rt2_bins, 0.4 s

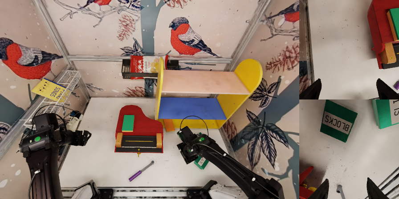R 196 -193 121, 15 6 -99, -90 -41 -16, 59. L 236 356 283, 55 -10 -83, -17 -99 1, 85. Camera -50 21 875, 67 -1 -75, 0 -100 2

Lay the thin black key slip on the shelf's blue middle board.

0 100 184 151 76 86 195 97 128 128 128 128 128 128 22
